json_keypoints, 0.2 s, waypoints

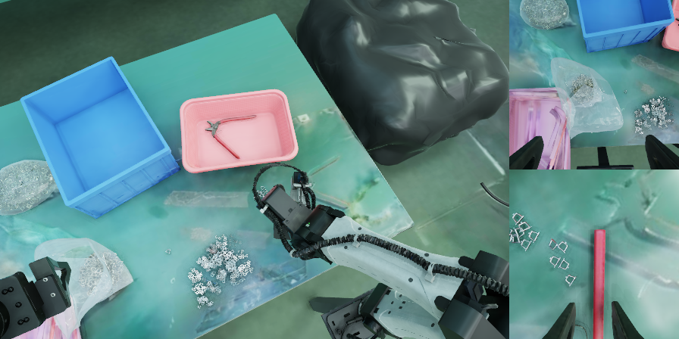R 257 -162 29, 33 -14 -93, -45 -89 -2, 34. L 277 269 314, 47 -2 -88, -2 -100 2, 94. Camera 140 -11 749, 35 -15 -92, -41 -91 0
{"right": {"points": [217.6, -144.2, 141.0, 268.9, -137.7, 29.5, 244.7, -185.4, 28.4]}, "left": {"points": [221.1, 272.0, 420.2, 276.5, 212.4, 315.2, 278.2, 326.4, 313.3]}}

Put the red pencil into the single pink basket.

{"right": {"points": [218.6, -144.8, 133.1, 272.3, -144.5, 22.4, 246.8, -192.5, 23.2]}, "left": {"points": [221.0, 272.0, 420.3, 276.4, 212.3, 315.3, 278.2, 326.3, 313.4]}}
